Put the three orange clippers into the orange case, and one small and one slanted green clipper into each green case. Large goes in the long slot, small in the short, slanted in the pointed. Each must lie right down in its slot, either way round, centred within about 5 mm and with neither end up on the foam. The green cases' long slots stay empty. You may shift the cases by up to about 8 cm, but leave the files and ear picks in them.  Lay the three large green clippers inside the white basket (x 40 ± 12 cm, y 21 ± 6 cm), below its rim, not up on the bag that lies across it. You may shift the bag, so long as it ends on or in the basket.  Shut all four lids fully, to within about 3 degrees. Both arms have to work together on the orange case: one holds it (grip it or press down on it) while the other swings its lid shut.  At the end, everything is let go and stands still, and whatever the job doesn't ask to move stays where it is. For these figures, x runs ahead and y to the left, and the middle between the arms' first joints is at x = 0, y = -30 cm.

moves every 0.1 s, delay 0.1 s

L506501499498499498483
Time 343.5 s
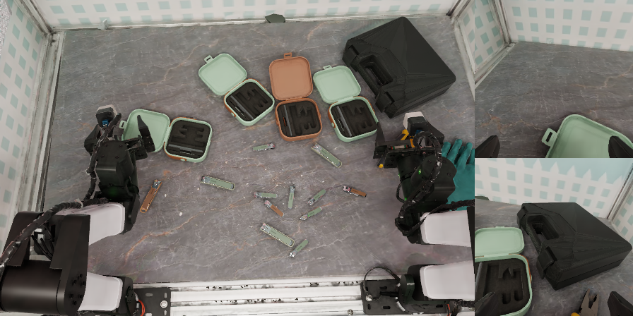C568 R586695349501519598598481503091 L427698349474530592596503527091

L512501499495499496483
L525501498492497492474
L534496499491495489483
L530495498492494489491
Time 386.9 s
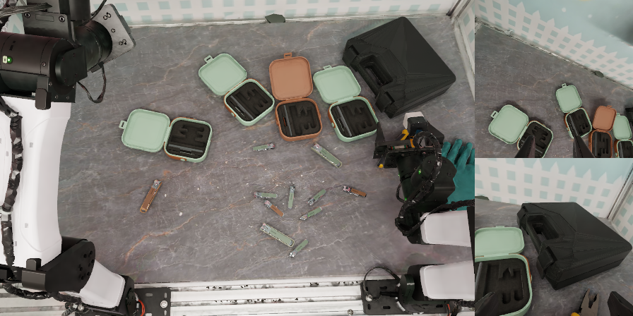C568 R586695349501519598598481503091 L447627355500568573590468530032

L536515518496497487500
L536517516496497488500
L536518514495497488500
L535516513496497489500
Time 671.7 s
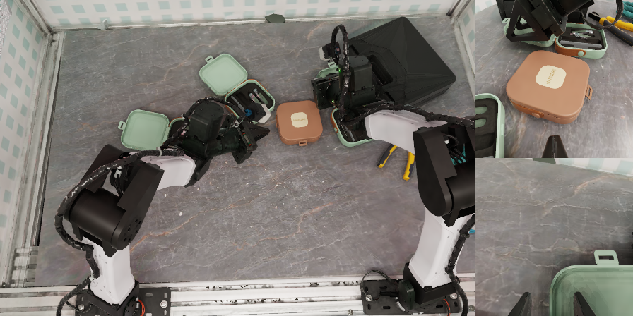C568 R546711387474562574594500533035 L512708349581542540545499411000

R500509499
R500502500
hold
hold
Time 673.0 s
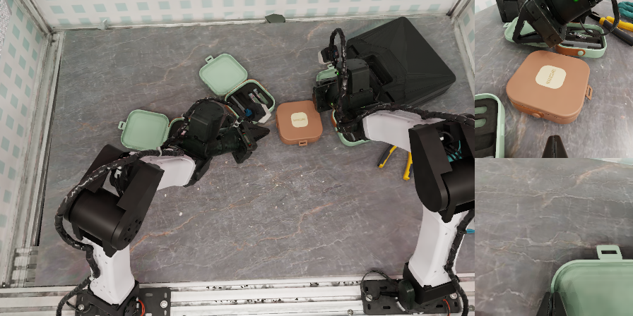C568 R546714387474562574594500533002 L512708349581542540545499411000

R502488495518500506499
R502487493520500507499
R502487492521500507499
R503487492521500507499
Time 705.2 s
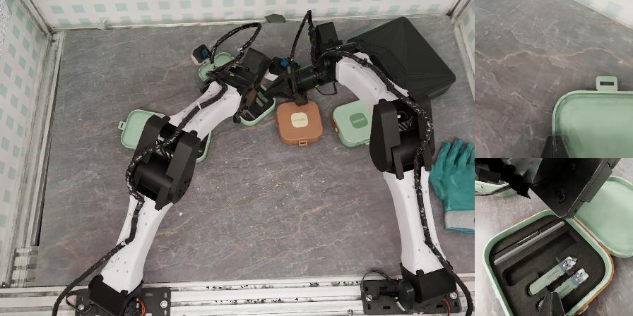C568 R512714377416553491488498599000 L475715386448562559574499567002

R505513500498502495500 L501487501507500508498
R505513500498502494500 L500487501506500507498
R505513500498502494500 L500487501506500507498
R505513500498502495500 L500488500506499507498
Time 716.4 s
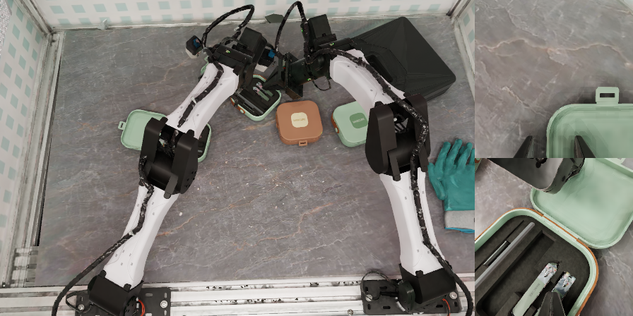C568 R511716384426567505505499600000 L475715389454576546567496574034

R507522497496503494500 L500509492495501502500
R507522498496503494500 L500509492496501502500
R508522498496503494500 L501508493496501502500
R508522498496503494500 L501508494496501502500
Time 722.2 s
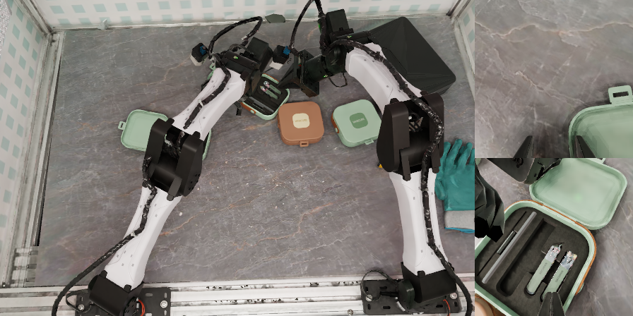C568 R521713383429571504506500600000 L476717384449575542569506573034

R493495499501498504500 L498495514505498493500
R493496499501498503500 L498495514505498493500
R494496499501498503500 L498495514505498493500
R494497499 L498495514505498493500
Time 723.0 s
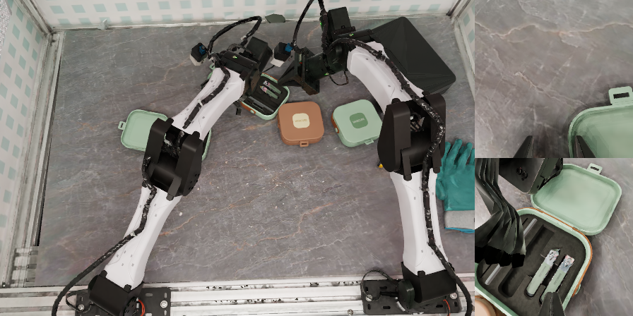C568 R520711383427568504505500600000 L476718384449575542568506573034

R497500500 L499495513504499494500
R498500500 L499495513504499494500
R498500500 L499495513504499494500
R498500499 L499495512504499494500
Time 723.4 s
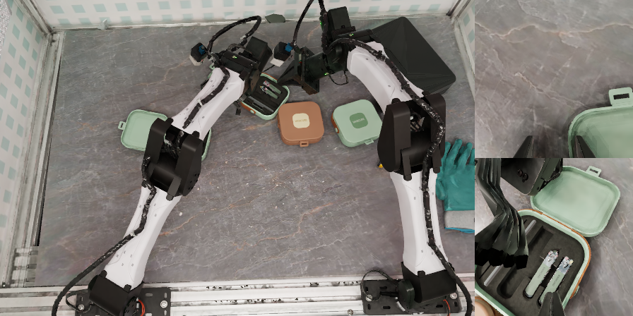C568 R520710384426567504505499600000 L476718385449575542568505573034

L500495512504499494500
R500502499 L499495512504499494500
R500502499 L500495512504499495500
R500502499 L500495511504499495500
R500502499 L500494511504499495500
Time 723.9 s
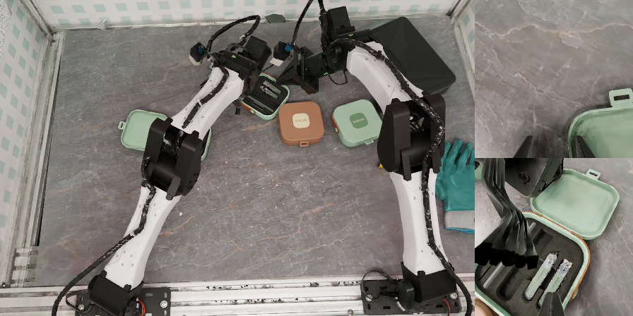C568 R520710384426567505504498600000 L476718385450576542568505573034

R501502499 L500494511505499495500
R501502499 L500495511505499495500
R501502499 L500495511504499495500
R501502499 L500495511504499495500
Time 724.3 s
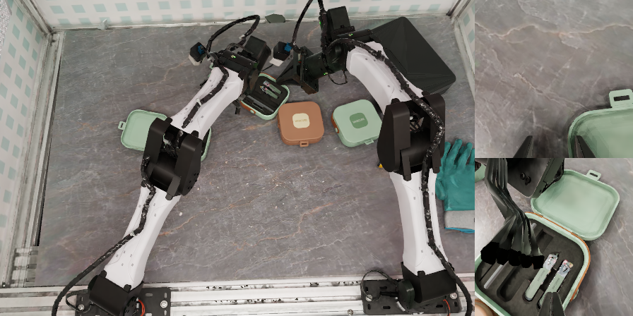C568 R519710384426567505504498600000 L476718385450576542568505573034

R501502499 L500494511504499495500
R501502499 L500494511504499495465
R501502499 L500495511504499495465
R501502500 L499495509504499496486
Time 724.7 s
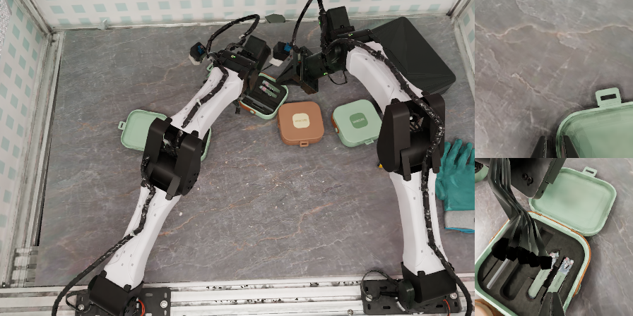C568 R519710383426567504504498600000 L476718385451576542568503573008

R503502501 L499494508503499496500
R503502501 L500495508504499496500
R503502501 L500494508504499496500
R503502501 L496492510503501497498
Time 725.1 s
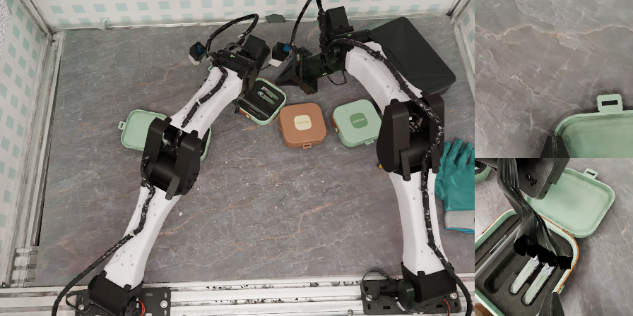C568 R519710383426567504504498600000 L476718386451576542568503573003

R503502501 L493489513503503497498
R503502501 L489489516503507497498
R503502501 L486489519503510497498
R501502500500500500500 L483489522503512496498
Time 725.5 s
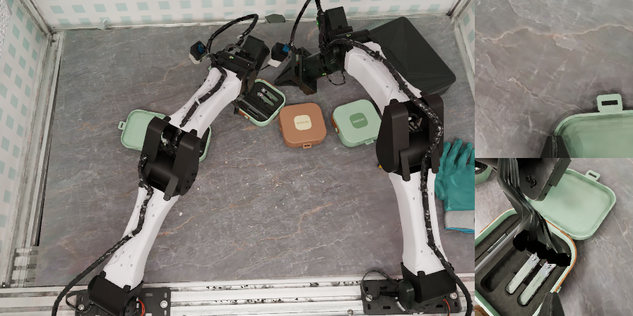C568 R518710383426567504503498600000 L475718386452576544571504570003

R499502499499499500500 L480489525504512496498
R491502494499495502500 L479489526504513495498
R483502489499492504500 L479489526504513495498
R477507484497489505500 L482488524504512496498
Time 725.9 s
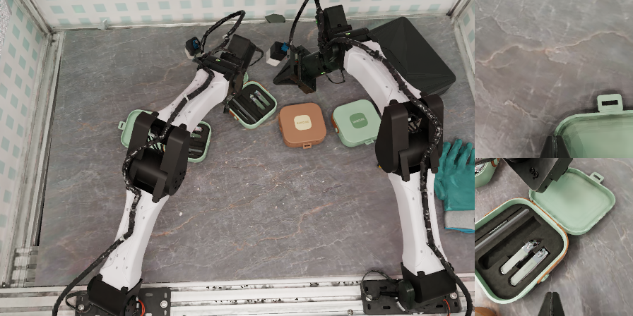C568 R518708383426567504502497600000 L472718389457576549579505561003

R476513481495489505500 L485488521504510496498
R480517483494490505500 L487488517503507497498
R486524484492492504500 L490488512503504497498
R490527486491494503500 L491489510503502497498
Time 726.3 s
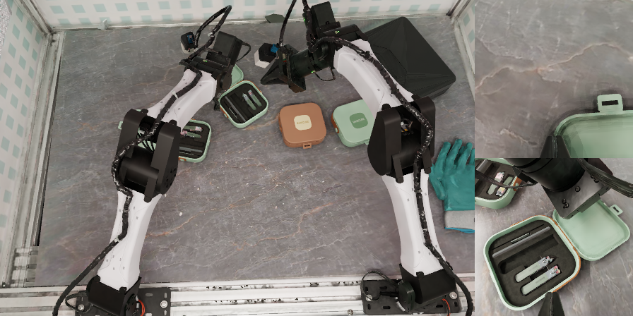C568 R509703379422563498492492599000 L468718393464576554586504552003

R493526488491495502500 L491489508503500497498
R493524489492495502500 L491488507502499497498
R493522489492495502500 L491489506502499497498
R495523490492496502500 L491488506502499497498
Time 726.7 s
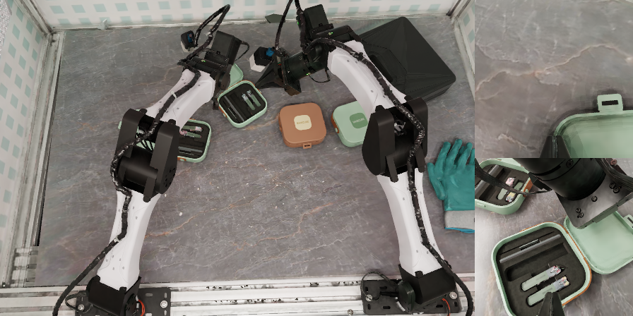C568 R506704377421561492486494599000 L468718393465576555587504550003

R496524490492497501500 L491489506502499497498
R496525490492497501500 L491488506502499497498
R496524491492497501500 L491488506503499497498
R498525493492498501500 L491488506502499497498
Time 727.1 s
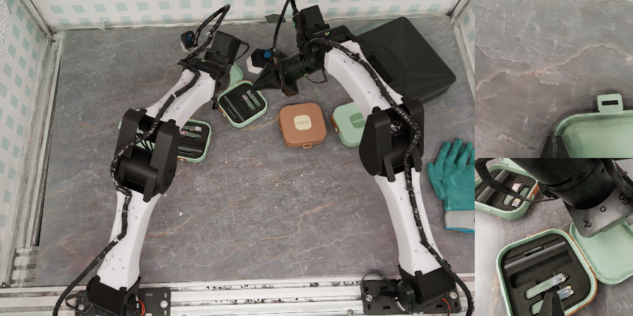C568 R504704375420560490482494598000 L468718393466576555587504549003

R500525494492499500500 L491488506502499497498
R502525494492499500500 L491488506502498497498
R502524495493499500500 L491488506502498497498
R502524496493500500500 L491488506502498497498
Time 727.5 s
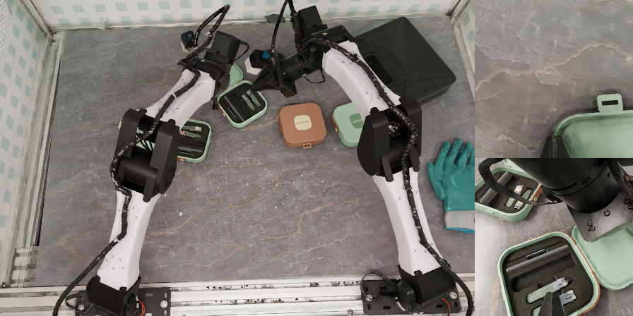C568 R503704375420559488481494598000 L468718393466576555587504549003

R503522496493500500500 L491488506502498497498
R503514497495500500500 L491488506502498497498
R503507498 L491488506502498497498
R501501499 L491488506502498497498
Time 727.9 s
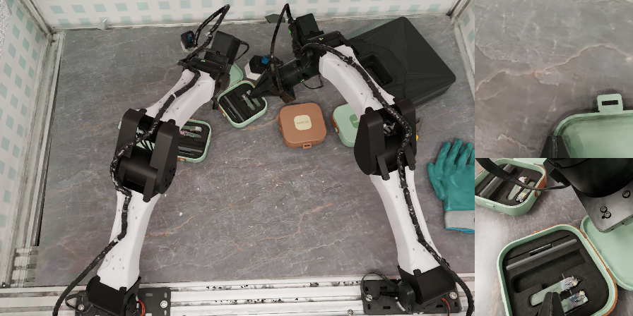C568 R503709374420558484480499598000 L468718393466576555587504549003

L491488506502498497498
L491488506503498497498
L491488506502498497498
L491488506502498497498
R502500503501503500500 L493489505502499497498
R503500504501506500500 L494490504502499498498
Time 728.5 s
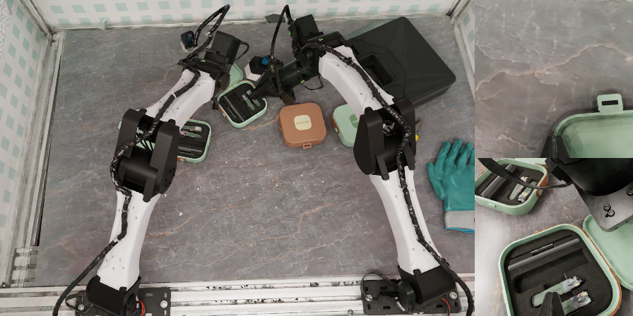C568 R503710373420558483480501598000 L468718393466576555587504549003

R505498509501512499500 L496490502501499499498
R507485519505518500500 L497491501
R508483523507518499500 L496492501
R508484526508517499500 L495492501
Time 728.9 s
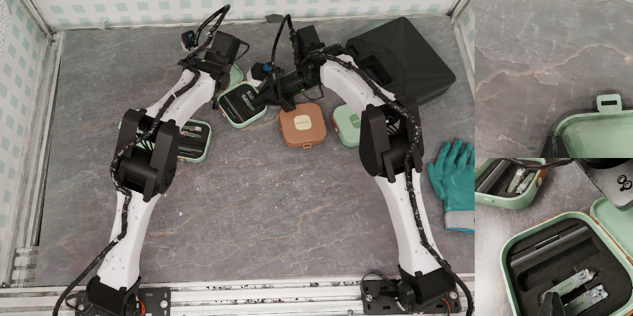C568 R504715371420557485486507599000 L468718393466576555587504549003

R506489525509513499500 L494491502
R506494520508510499500 L494491502
R507494517507507498500 L494491502
R507498515506506497500 L495491502
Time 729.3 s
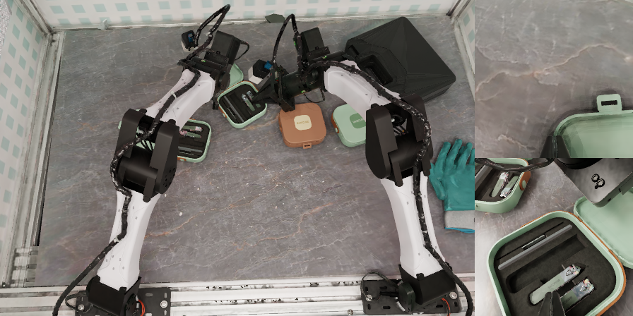C568 R504715373418557494496504600000 L468718393466576555587504549003

R508501513505506497500 L496492501
R508504511505505497500 L496492501
R509506510505505497500 L497492501
R510509510504505496500 L497492501
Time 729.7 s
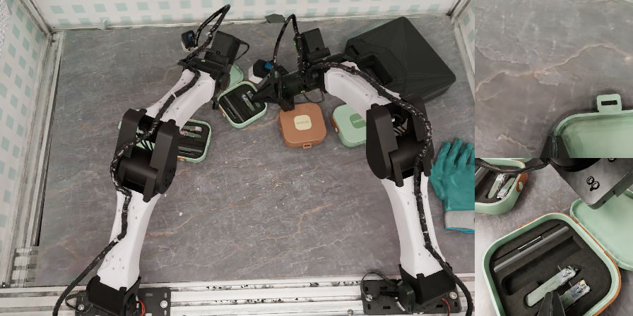C568 R504715374417556496497503600000 L468718393466576555587504549003

R510511510503505495500 L497492501
R510511509503505495500 L497492501
R510511509503506494500 L497492501
R511511509502506494500 L497493501
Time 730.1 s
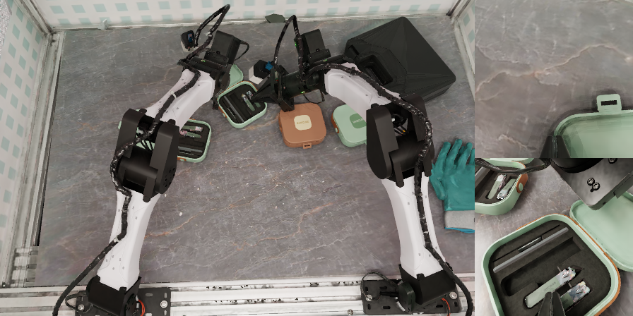C568 R504715374416554496496501600000 L468718393466576555587504549003

R511510509502506494500 L498493501
R511510508501506494500 L498493502
R511510508501506494500 L499493502
R511510508501505494500 L499493502
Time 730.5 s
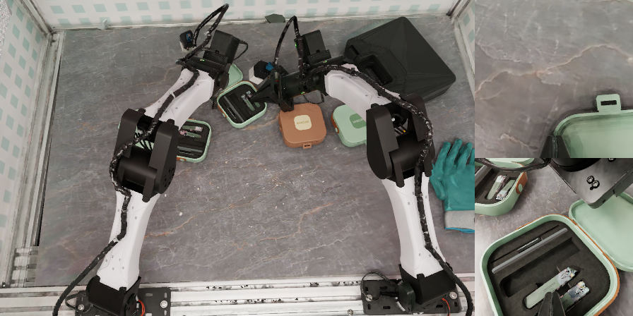C568 R503715374416553497497500600000 L468718393466577554587503550003

R510510507501505494500 L499494502
R510510507501504494500 L499494502
R510509507501504494500 L499494502
R509509506500504494500 L499494502
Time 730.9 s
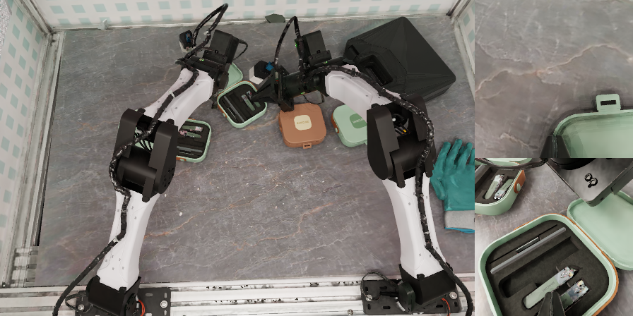C568 R504715375416554498498500600000 L468718393467577554587502550003

R508509505500503495500 L499494502
R508509505500503495500 L499494502
R508509505500503495500 L499495502
R508509505500503495500 L500495502
R508509505500503495500 L500495502
R508509505500503495500 L500495502
R508509505500503495500 L500495502
R508509505500503496500 L500495502
R508509505500503496500 L500495502
R508509504500503496500 L500496502
R508509504500503496500 L500495502
R508509504500503496500 L499496502
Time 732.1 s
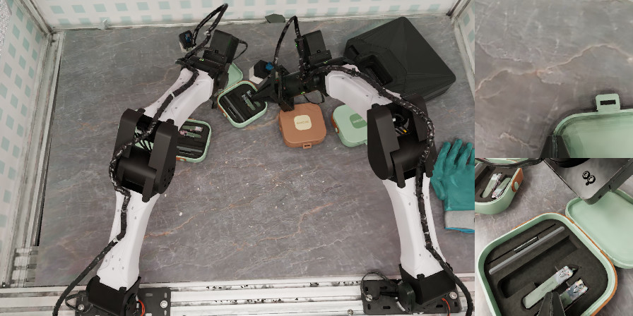C568 R504715375416555499499500600000 L468718393467577554586502550003

R508509504500502496500 L500496502
R508509504500502496500 L500496502
R504511503500502496500 L500496502
R501514502500502496500 L499496502
R501514502500502496500 L498489502505500503498
R501513502500502496500 L497483501509499505498
R502514502500502495500 L496479501515499508498
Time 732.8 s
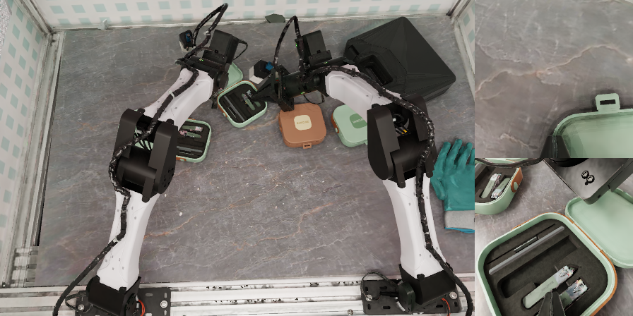C568 R504715375416555499499500600000 L468717393466576555587502550003

R503514502500502495500 L498476501519499512498
R504514502499502495500 L501474503523499514498
R505514503499503495500 L503474504524499515497
R505514503499503495500 L504474503525499514497
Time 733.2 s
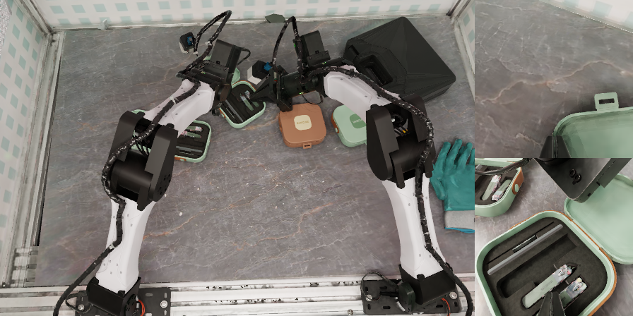C568 R503715375416555499498499600000 L466713392460566564586504551003

R505514503500502495500 L504474501525499514497
R505514503500502496500 L505474499525499514497
R505514503500502496500 L505475498525499515497
R505514503500502496500 L506475497525498514497
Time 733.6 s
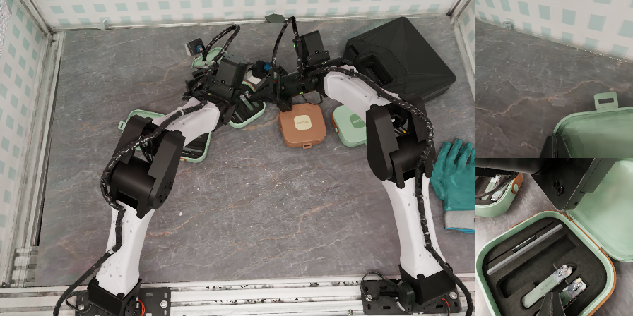C568 R503715375416555499499500600000 L467708391452545576586506551003

R505514503500502496500 L506475495526498514497
R504500502500501497500 L506477493526498513497
R502486501500500499500 L506480492527498512497
R505479501 L505485492526497509497
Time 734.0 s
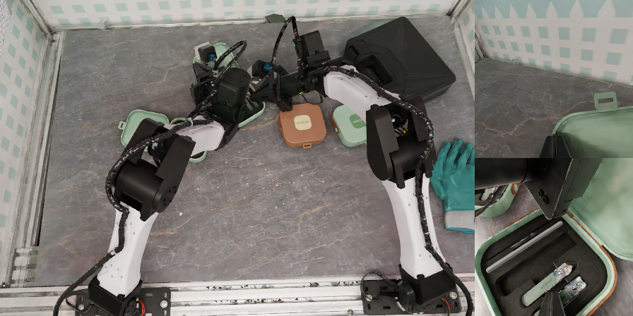C568 R503715375417555500499499600000 L469701390448517584586513550003

R506471500 L503488491525497506497
R517467499 L501491491520497501497
R524463497502498503500 L499495492516498497497
R531462496503497504500 L499499493512499495497
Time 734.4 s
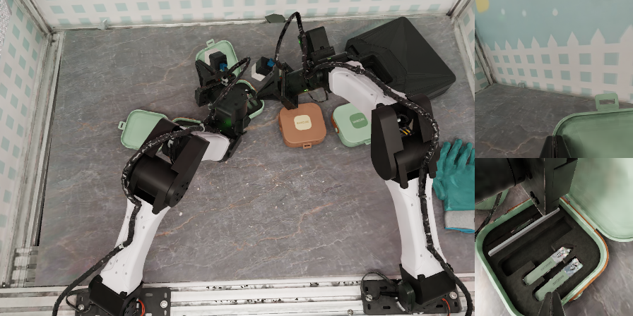C568 R508714376420560502504502600000 L471697389447498584583517553003

R533462493503495506500 L501503495510500493498
R520461490504493508500 L502508496509502493498
R512461487504491509500 L503510497508502493498
R506461486504490510500 L503509497507503493498
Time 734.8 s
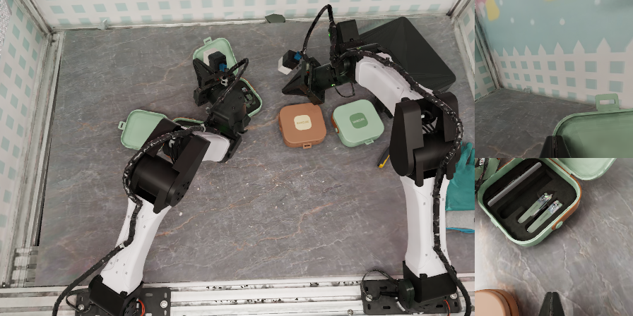C568 R525712378423564505509503600000 L470696388444494583581516556003

R504461487505490511500 L503505498506502494498
R501459490505491512500 L504498498506502495498
R496457492506492513500 L504496499505502496498
R491456493506492513500 L503496500503502497498
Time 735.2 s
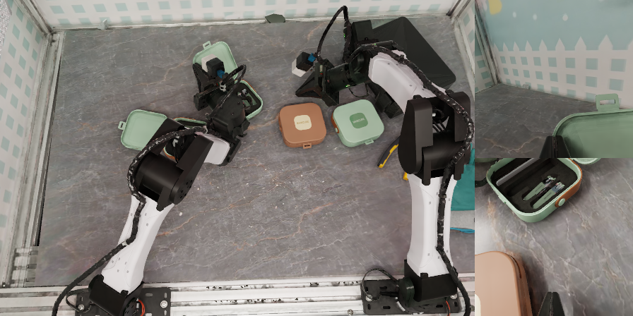C568 R533713377425566503508504600000 L469699388444493583582511556003

R488456494507492513500 L502496501
R487457494506492513500 L502498501
R488457496506492514500 L502498500
R489456497507493514500 L501498500
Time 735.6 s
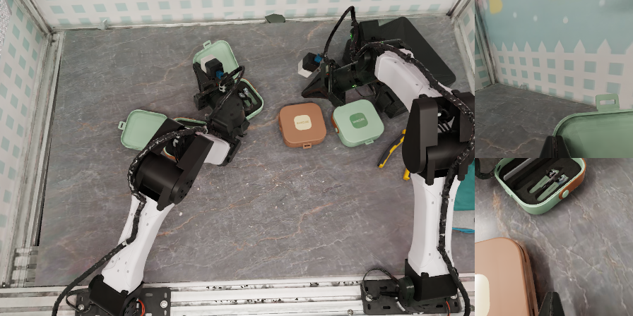C568 R536712376425566502506504600000 L470698388445493583583508555003

R489455498507493514500 L501498500
R486457498507493514500 L501498500
R483456499507493514500 L501498500
R480457500507494514500 L501498500
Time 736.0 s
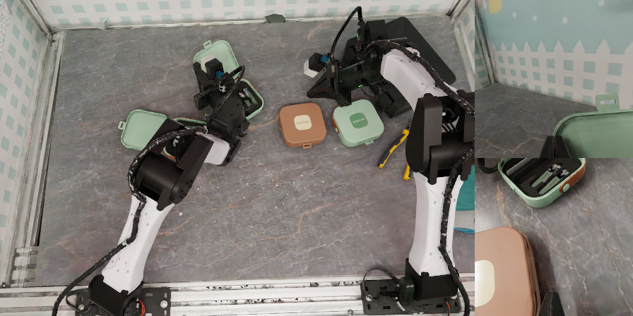C568 R539711375425566501506505600000 L470698388445493583583508555003

R479457501508494514500 L500498500
R479459500507494514500
R479458500507494514500
R480461500507495513500 L500498500
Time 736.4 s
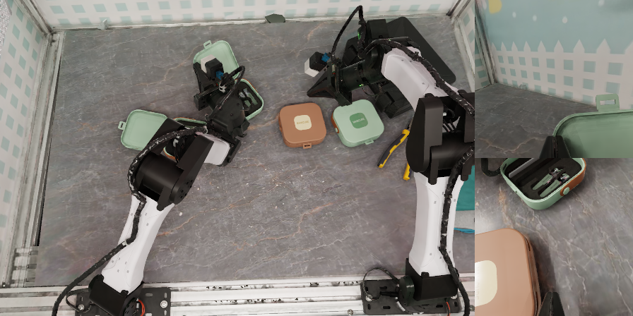C568 R538710375424565501505503600000 L470698388445493583583508555003

R484468499505496511500 L500498500
R487480497502496509500 L500497500
R489492497499497507500 L500497500
R492500496498498504500 L500497500
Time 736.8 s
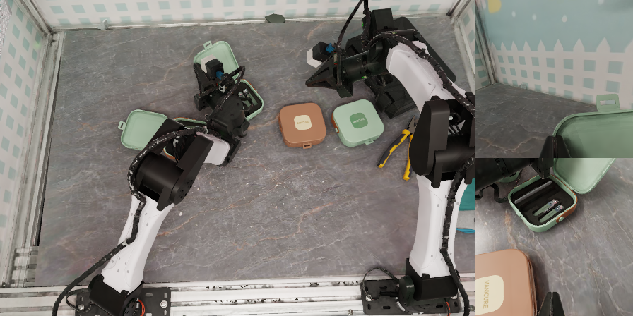C568 R536700377419559504502497600000 L470699388445493583583509555003

R496505496497499502500 L500496500
R499507498 L500496500
R501508499 L500496500
R501509499 L500497500
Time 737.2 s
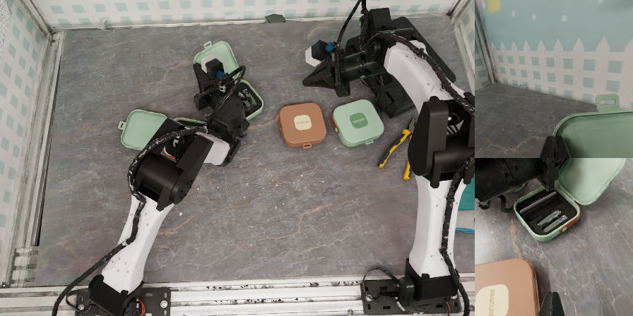C568 R534698376417556502500498600000 L470699388445493584583509555003

R501509500 L500497500
R501509500 L500498500
R501508500
R501507500
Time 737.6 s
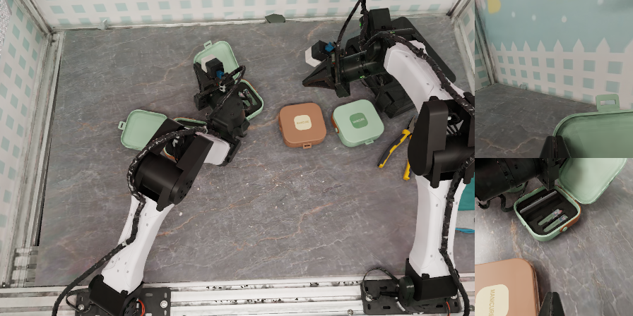C568 R534699375417556501500498600000 L470698388446493584583509555003

R501505500
R501502500
hold
hold
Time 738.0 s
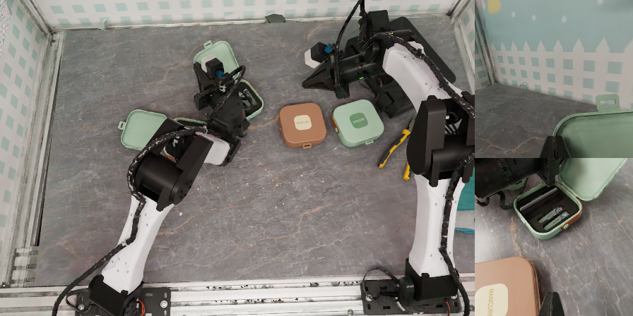C568 R534700375417556501500499600000 L470698388446493584583509555003

L500499500501500500533
L500498500501500500533
L500499500500500500522
hold
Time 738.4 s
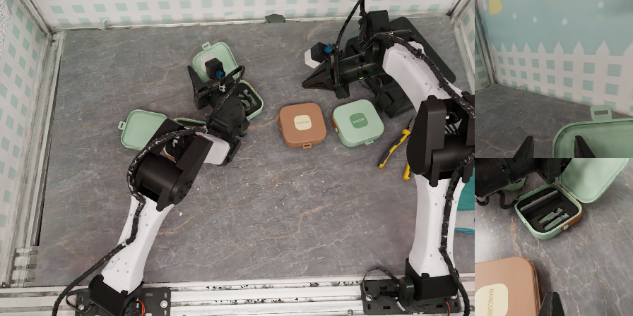C568 R534700375417556501500499600000 L470698388445492583583507555034

L502499498
L504497495
L507493490497499500500
L507491487495499499500
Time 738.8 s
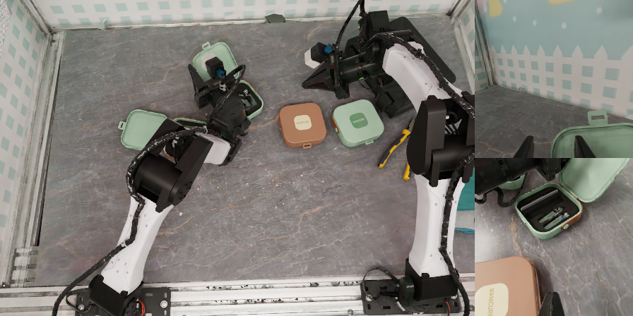C568 R534701375417556501501500600000 L471695387446492584584506555034

L504499489488498495500
L499507493483497492500
L496517496478496489500
L494526496475496488500
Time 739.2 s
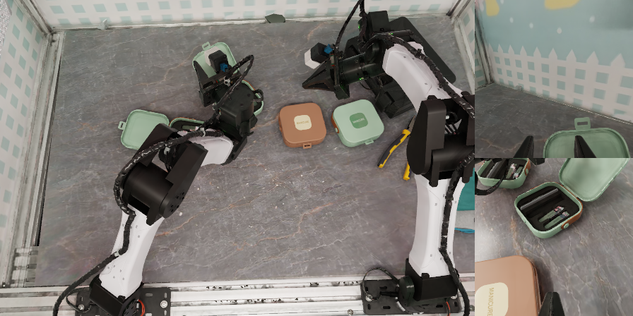C568 R534701375418557501501500600000 L475688385447500585585503553034

L494531495473496488500
L493534493472496488500
L490534491471496488500
L488532489471496488500
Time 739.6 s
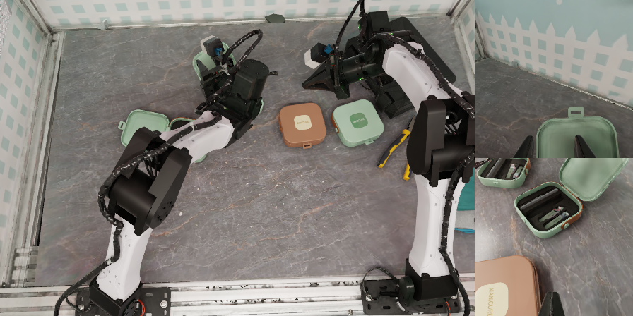C568 R534701375418557501501500600000 L477689386449524582585500553034

L486529487471495488500
L487527486471495487500
L488527486471495487500
L488533484470496488500
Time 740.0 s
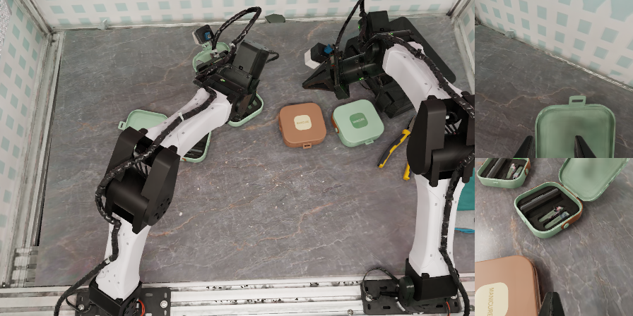C568 R534701375418557501501500600000 L476689386455549575584495554034

L488541483468496490500
L489547482466497491500
L490548482466497491500
L490544481467497491500
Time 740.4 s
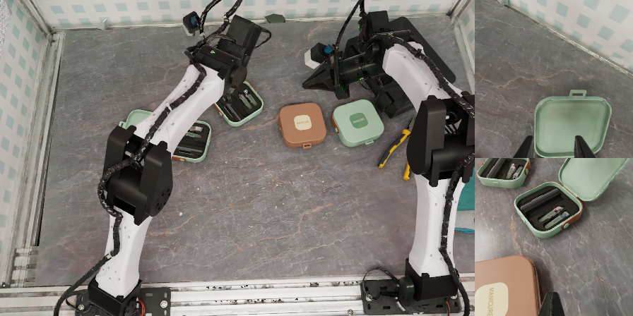C568 R534701375418557501501500600000 L476689386464569563582491556034

L489540480471497494500
L489537480475497496500
L489536480480498500500
L490533484484498502500
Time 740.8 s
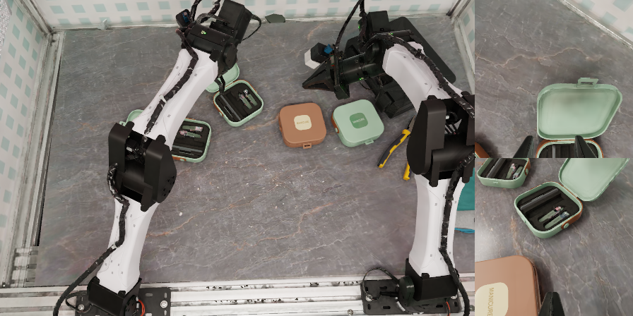C568 R534701375418557501501500600000 L476691384473583549581492558034

L490530488488497504500
L490527492491497504500
L490526494492497505500
L490526494492497505500
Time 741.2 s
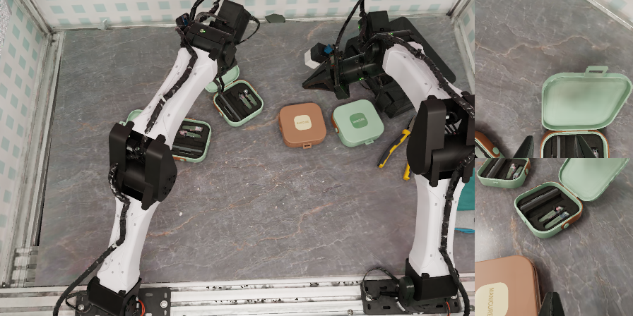C568 R534701375418557501501500600000 L476693382475586545582494557034

L490523495493497505500
L491514497496498503500
L494502499
L497495501
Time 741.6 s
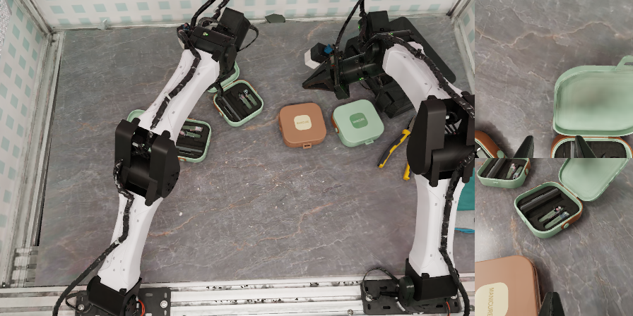C568 R534701375418557501501500600000 L474700381471588538581501559034

L499495500
L500496500
L500495500
L501494501
